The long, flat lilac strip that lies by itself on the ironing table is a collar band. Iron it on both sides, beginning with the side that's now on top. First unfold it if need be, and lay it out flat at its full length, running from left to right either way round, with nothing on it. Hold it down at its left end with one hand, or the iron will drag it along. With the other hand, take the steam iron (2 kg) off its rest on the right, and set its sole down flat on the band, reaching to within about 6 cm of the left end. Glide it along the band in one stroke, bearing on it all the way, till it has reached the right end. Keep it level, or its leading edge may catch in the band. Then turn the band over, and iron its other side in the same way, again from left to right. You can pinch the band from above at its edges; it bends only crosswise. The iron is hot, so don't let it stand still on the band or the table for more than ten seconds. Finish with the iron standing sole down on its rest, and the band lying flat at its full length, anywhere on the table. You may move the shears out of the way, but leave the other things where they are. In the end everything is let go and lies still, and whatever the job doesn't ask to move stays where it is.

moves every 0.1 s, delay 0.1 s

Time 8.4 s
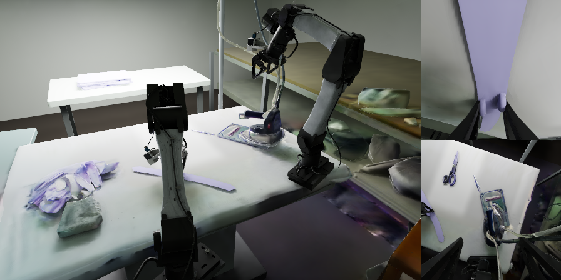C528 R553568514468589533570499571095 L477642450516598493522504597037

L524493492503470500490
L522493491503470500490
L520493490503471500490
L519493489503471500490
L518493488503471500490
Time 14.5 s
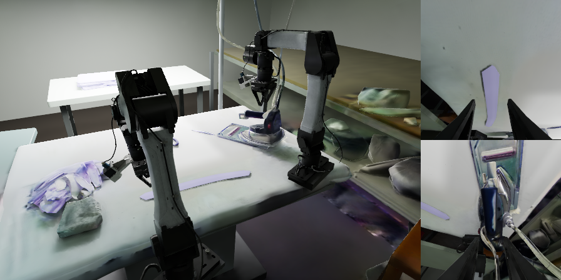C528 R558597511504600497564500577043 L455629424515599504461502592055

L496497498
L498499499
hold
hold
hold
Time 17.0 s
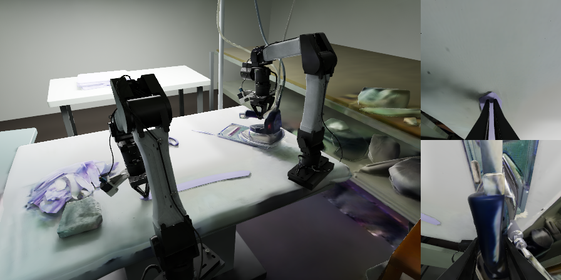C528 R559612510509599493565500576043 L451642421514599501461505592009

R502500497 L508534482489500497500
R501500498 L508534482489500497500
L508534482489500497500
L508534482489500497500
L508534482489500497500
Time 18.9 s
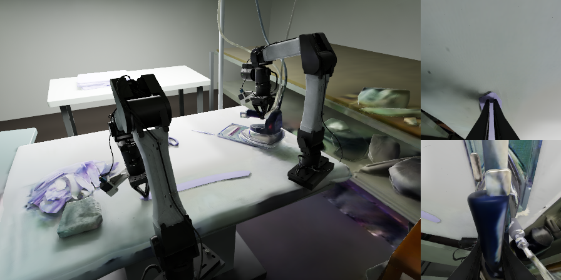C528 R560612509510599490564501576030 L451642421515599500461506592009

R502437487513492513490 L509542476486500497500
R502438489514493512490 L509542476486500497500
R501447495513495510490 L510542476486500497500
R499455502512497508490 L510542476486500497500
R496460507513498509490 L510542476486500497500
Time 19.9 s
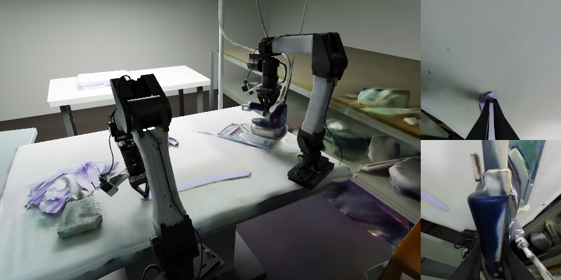C528 R562601503503600492558504581030 L451642421515599500461506592009

R495479508509500505490 L510542476486500497500
R496489507506500503490 L510542476487500497500
R496497508504500502490 L509542476487500497500
R495500509504500502490 L510542476486500497500
R494500510504500502490 L510542476486500497500
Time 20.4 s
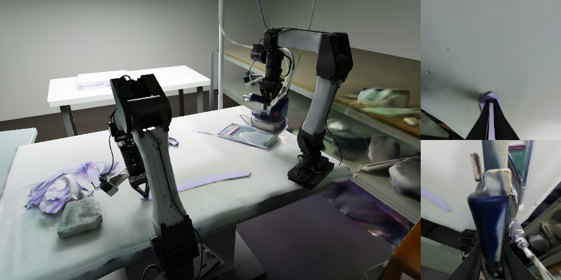C528 R563594502499600498558502582030 L451642421515599500461506592009

R495500509504500502490 L510542476487500497500
R496500508503500502490 L510542476487500497500
R496500507 L510542476486500497500
R497500505 L510542476486500497500
R498500503 L510542476486500497500
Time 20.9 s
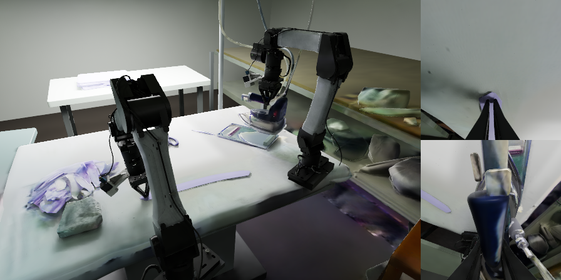C528 R562594504498600500558501582030 L451642421515599500461506592009

L510542476487500497500
L510542476487500497500
L510542476486500497500
R496501497500498499490 L510542476486500497500
R491501494500496499490 L510542476486500497500
R480503484500489499490 L510542476487500497500
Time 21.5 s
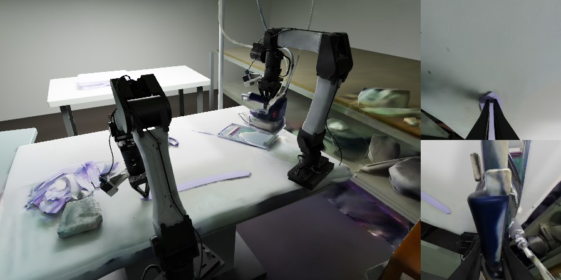C528 R561594504498600501557500582030 L451642421515599500461506592009

R469505475500484500490 L510542476487500497500
R456507464500478501490 L510542476486500497500
R448509457499475501490 L510542476486500497500
R444512453499473501490 L510542476486500497500
R443514453498473499490 L510542476487500497500
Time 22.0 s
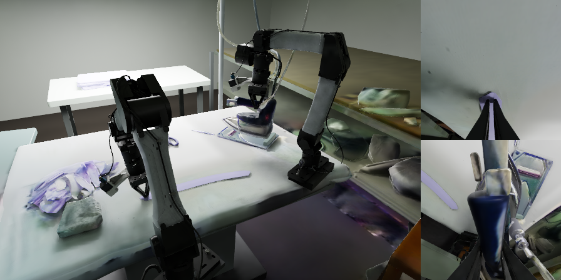C528 R546595492497600504529497596030 L451642421515599500461506592009

R443514454499474498490 L510542476487500497500
R442512454500475499490 L510542476486500497500
R443511454502476501490 L510542476486500497500
R445511453502477501490 L510542476486500497500
R449512452502479500490 L510542476486500497500
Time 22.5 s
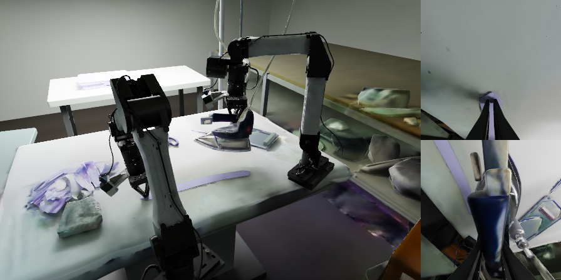C528 R523600471498600501489499599030 L451642421515599500461506592009

R453513451503480499490 L510542476486500497500
R456513451503481498490 L510542476487500497500
R458512451504481498490 L509542476486500497500
R461513454504482498490 L510542476486500497500
R464513457504483498490 L510542476487500497500
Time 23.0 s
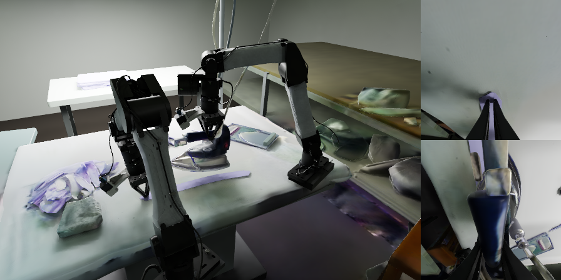C528 R501606450498600502461498592030 L451642421515599500461506592009

R478520472504488496490 L510542476487500497500
R489526487505493495490 L510542476487500497500
R499523498505497494490 L510542476486500497500
R499518502505499495490 L510542476487500497500
R494512501504499498490 L510542476487500497500
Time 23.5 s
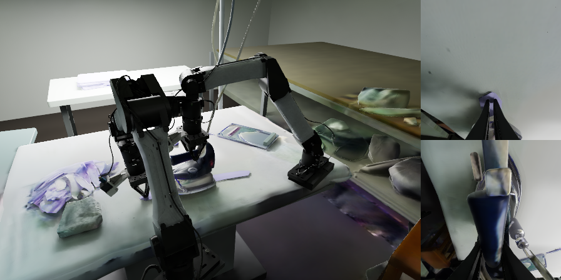C528 R490617437501600503449498586030 L451642421515599500461506592009

R491510500504500499490 L510542477487500497500
R495514501504500497490 L510542477487501497500
R499518502504500496490 L510542477487501497500
R502518502504500496490 L510542477487500497500
R503518503504500496490 L510542477487500497500
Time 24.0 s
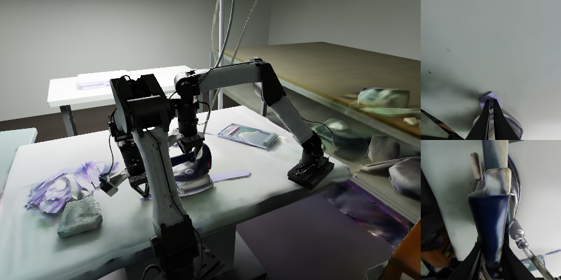C528 R487618437502600503449498586030 L451642421515599500461506592009

R503518503504500496490 L510542477487500497500
R503518503504500496490 L510542477487500497500
R503517503504500496490 L510542476487500497500
R503518503504500496490 L510542477487500497500
R503517503504500496490 L510542477487501497500
R503517503503500497490 L510542477487501497500
R503516503503500497490 L510542477487500497500
R503516503503500497490 L510542476487500497500
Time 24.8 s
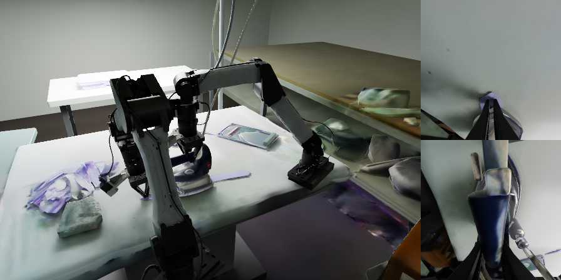C528 R487618437502600503449498586029 L451642421515599500461506592009

R503516503503500497490 L510542476486500497500
R503515503503500497490 L510542477487501497500
R503515503502500497490 L510542477487501497500
R503515503502500497490 L510542476487500497500
R503515503502500497490 L510542476487500497500
R503515503502500497490 L510542477486500497500
R507514505502500495490 L510542477487501497500
R512513506503500494490 L510542477487501497500
R520511508504500491490 L510542476487500497500
R528509510504500488490 L510542476487500497500
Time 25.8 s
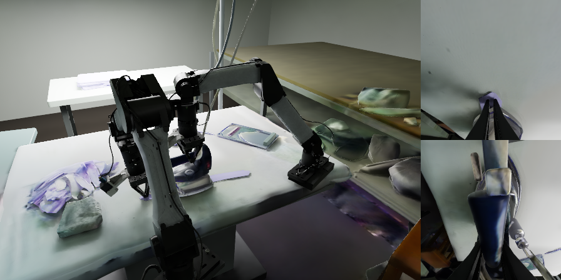C528 R487618436502600504449497586029 L451642421515599500461506592009

R536508513505501485490 L510542476487500497500
R544506515506501482490 L510542477487501497500
R551506518506501481490 L510542477487501497500
R559505520506501479490 L511542477487500497500
R566505523506501478490 L510542477487500497500
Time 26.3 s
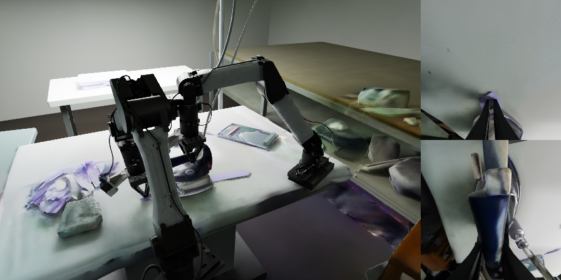C528 R488618437498600505449495586030 L451642421515599500461506592009

R573505524506501476490 L510542477487500497500
R579506525506501474490 L510542476487500497500
R584506527506501473490 L510542476487500497500
R586507528506502472490 L510542476487500497500
R588507529506502471490 L510542477487500497500
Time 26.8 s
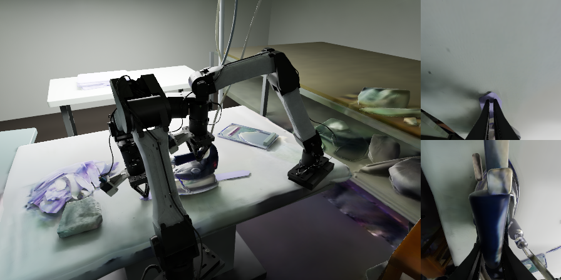C528 R494617438493600505449493586029 L451642421515599500461506592009

R588506529506502471490 L510542477487501497500
R588506529505503471490 L510542477487501497500
R589505528505503471490 L510542477487501497500
R595506529506503469490 L510542476487500497500
R601507530506503467490 L510542476487500497500
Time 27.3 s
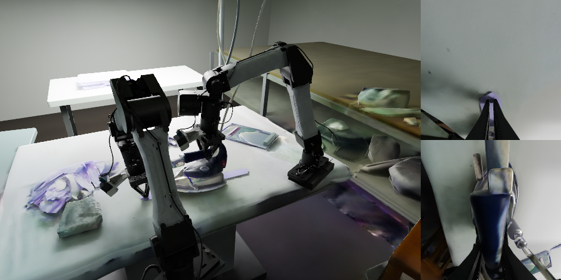C528 R500617441488599504451491586029 L451642421515599500461506592009

R607508530507503464490 L510542477487500497500
R612509531507503461490 L510542477487501497500
R610509530507503462490 L510542476487501497500
R605507527506503465490 L510542476487500497500
R600504524505503468490 L510542477487500497500
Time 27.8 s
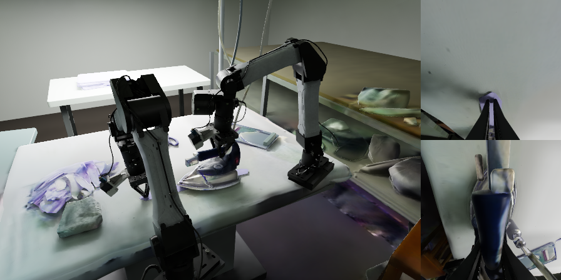C528 R512618445492599506452491587029 L451642421515599500461506592009

R598504522504503469490 L510542477487500497500
R596503521503503469490 L510542477487501497500
R596503521503503469490 L510542477487501497500
R596503521503503469490 L510542477487500497500
R597503520503503469490 L510542477487500497500
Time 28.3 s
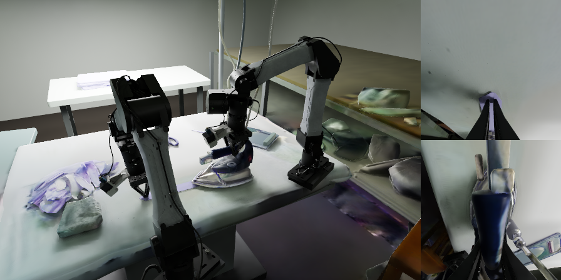C528 R523618448493600507453491588029 L451642421515599500461506592009

R598503521503503469490 L510542476487500497500
R599502521502502468490 L510542477487501497500
R600502520502502468490 L510542477487501497500
R596502518502501468490 L510542477487501497500
R592502516502501468490 L510542476487500497500
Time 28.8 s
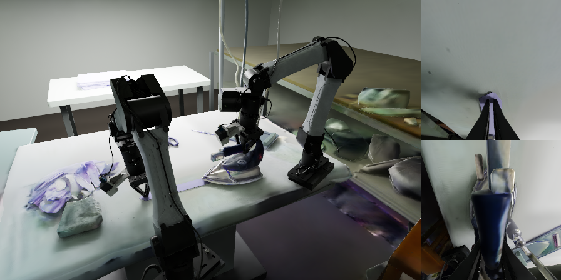C528 R532618452492599507455490589029 L451642421515599500461506592009

R579502512501501471490 L510542476487500497500
R567503508499501476490 L510542477487500497500
R557505505497501480490 L508534481489500498500
R550506502496500483490 L506525486492500498500
R548505501496500483490 L504515492495500499500
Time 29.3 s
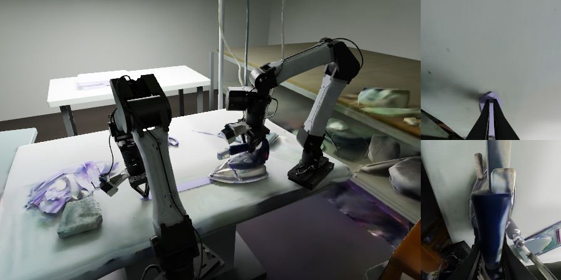C528 R538618454492599507456490589029 L451642421515599500461506592009

R548505500497500482490 L502506497498500500500
R548505500497500481490 L501496498499500500500
R548505500497500481490 L501486500
R548505500497500481490 L501487500
R548505500497500481490 L500489501
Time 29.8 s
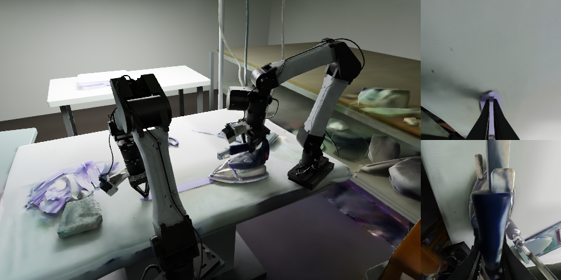C528 R538618455491599507456490589029 L451641421515599499461507592009

R548505500497500481490 L501494500
R548505500497500481490 L502498499
R548505500497500481490
R549505500497500481490
R548505500497500481490 L500499502
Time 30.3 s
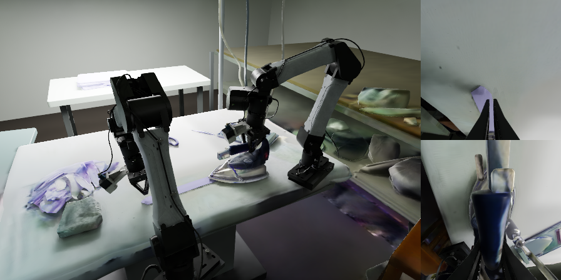C528 R538618455491599507456490589029 L451639421515599498461508592009

R548505500497500481490
R548505500497500481490
R549505500497500481490
R548505500497500481490
R548505500497500481490
R548505500497500481490
R548505500497500481490
R545500500497500481490 L500500501501500500540
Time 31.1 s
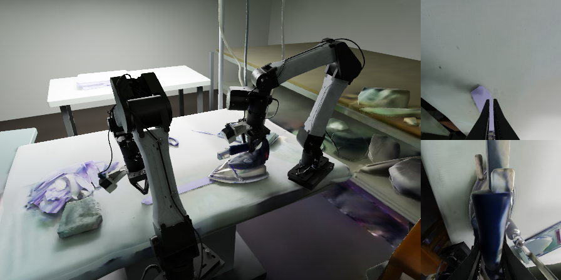C528 R538618455490599507456489589029 L451639421515599498461507592009

R542495500496500482490 L500500501501500500540
R532482499495500485490 L501500500502499499534
R523468498493500487490 L503500499502499499514
R511451498492501491490 L506501498503498497507
R498435497490501498490 L509502496503497496500
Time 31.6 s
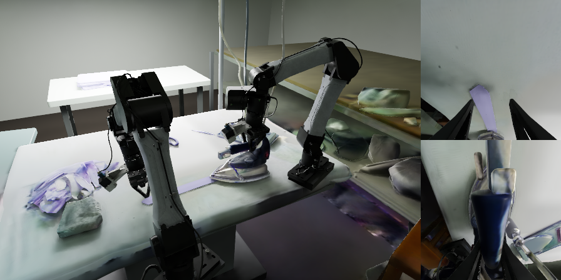C528 R538618455495600507455491589029 L451638422514599500461506592061

R502431513490507504490 L511503494503497494500
R510432529491514508490 L511503495504496493500
R525444545493520507490 L511503495505496493500
R541451552496522504490 L511502495505495493500
R552456548496523502490 L511504495505495493500
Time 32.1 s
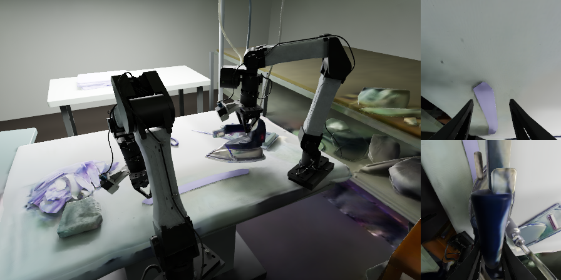C528 R536605469497600502473497596029 L453637420517598505459503591061

R553458542496523502490 L511505496506495493500
R545460535495523505490 L508510497504496494500
R535462531496524508490 L506514498503497495500
R526465531498525511490 L503515501502498496500
R521468532499526511490 L503516500501498496500
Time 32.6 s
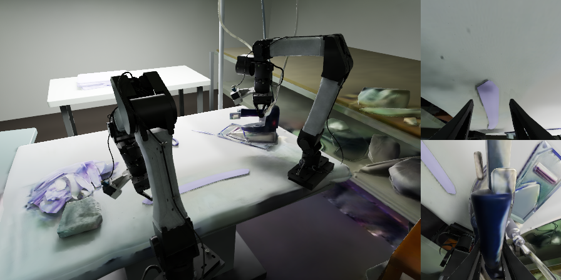C528 R554601493504600502512498599029 L456638419520597510456500590061

R518471532499525510490 L503514499500498496500
R515473532500525510490 L503513497499498496500
R509472522501520510490 L504513495498498496500
R504470513501516510490 L505513494498498496500
R499469501501509510490 L505513493498498495500
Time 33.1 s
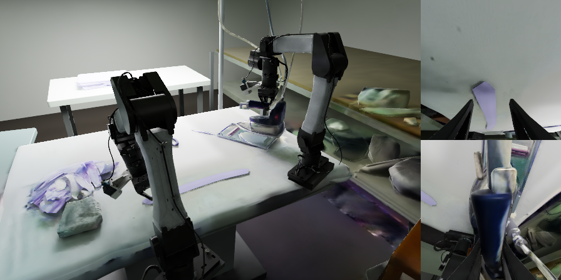C528 R563602510504600501543497590029 L455639420519597513455497589061

R496469493501505511490 L505512494498499495500
R495469488500503511490 L504510496498499496500
R495469487500503510490 L503507497498500497500
R495469487500502510490 L502504498
R495469487500502510490
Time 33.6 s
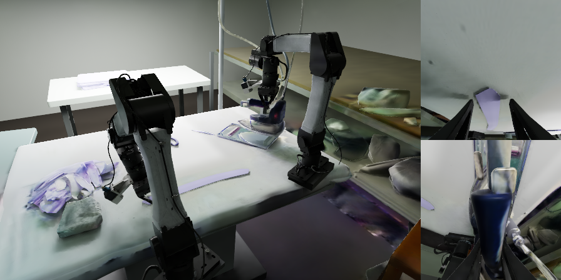C528 R564601512504600502547497588029 L456642419523597511454500589061

R496471487501502509490
R497475489501501508490
R498482491501501506490
R499489494500500504490
R499498497
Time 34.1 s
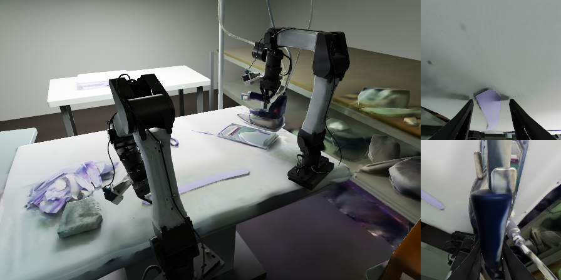C528 R563594509497600502548499588029 L456642419523597511454501589061

R498503500
R496504504
R496504505
R496504505
R497503504
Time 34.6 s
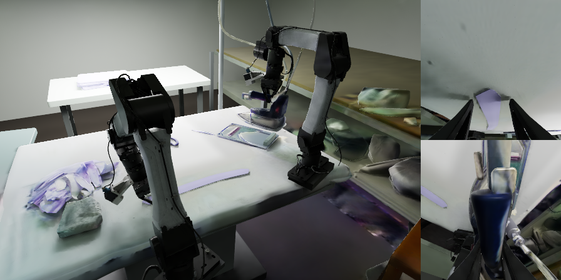C528 R563593508497600501549501587029 L457642419523597511454501589061

R498503502
R499504501
R500504500
R500504499
R500503499
R500503499 L501500501501499501500
R500503499 L502501501
R500503499 L504502501
R500503499 L505503500
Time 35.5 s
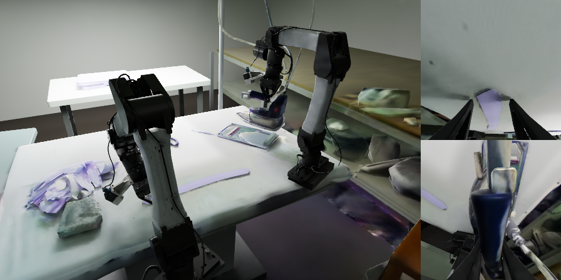C528 R563593509496600502549500587029 L457642418524597511454502589061

R500502499 L505502501
L504502501
L503502500
L503502500
L503502500
L503502500
L503502500
L503502500
L503502500500498501460
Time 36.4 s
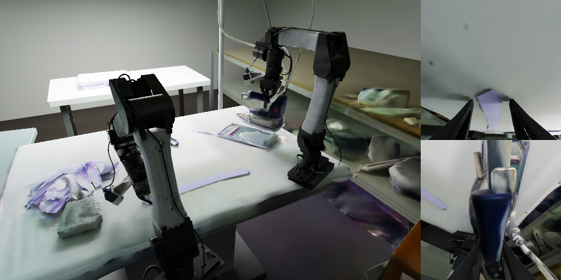C528 R563594509496600502548500588029 L457642418523597511454501589061

L503501500500498501460
L504501499500498500460
L504501499500499500463
L504501499499499500463
L504501498499500500463
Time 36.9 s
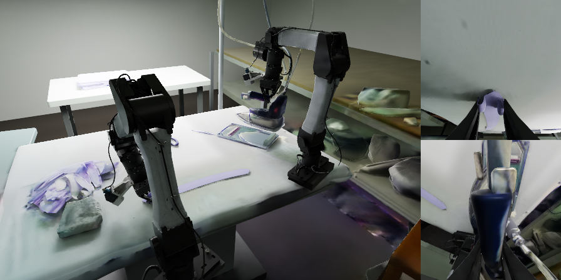C528 R563594509496600502548500588029 L457642419523596513452500588037

L504494499498502502490
L503488499497504504490
L505468500495510510490
L504449502494514516490
L505432511496520523490
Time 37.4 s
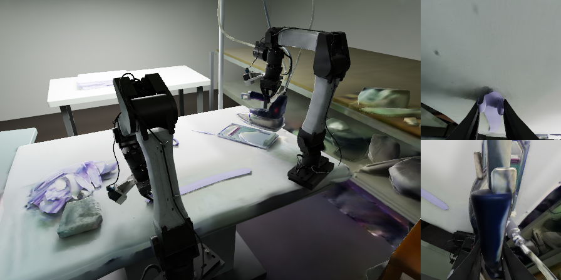C528 R563594509496600502548501588029 L460640418520598507457503590037

L507425515497524527490
L513430513496527528490
L515436511495527528490
L514438510495527529490
L512437512497528530490
